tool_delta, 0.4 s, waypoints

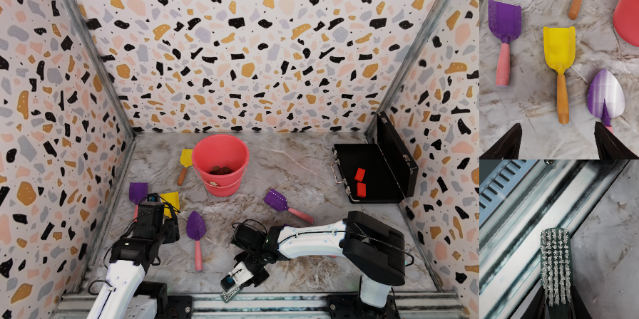R 5 847 210, -41 86 -30, -62 -2 78, 24. L -244 748 348, -11 79 61, 98 0 17, 70. Camera 871, 0 76 65, 100 0 0

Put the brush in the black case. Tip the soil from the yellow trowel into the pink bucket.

R533504448499501499476 L500500500500500500501
